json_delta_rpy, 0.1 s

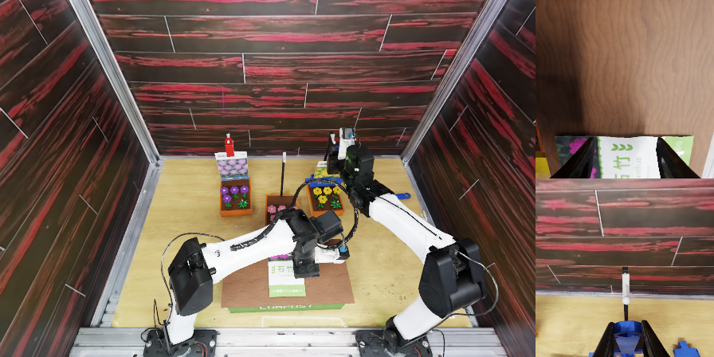R 502 -168 297, 96 7 -25, 7 -100 0, 26. L 177 -56 151, 3 -17 -99, -100 -3 -2, 57. Camera -116 53 914, 63 0 -78, 0 -100 0

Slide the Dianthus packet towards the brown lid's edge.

{"right": {"position": {"x": 2.5, "y": 0.0, "z": 0.2}, "rotation": {"roll": -0.1, "pitch": 1.3, "yaw": 0.0}, "grip": 0.16}, "left": {"position": {"x": 0.9, "y": -0.1, "z": -5.9}, "rotation": {"roll": 0.9, "pitch": 0.4, "yaw": 0.0}, "grip": 0.61}}
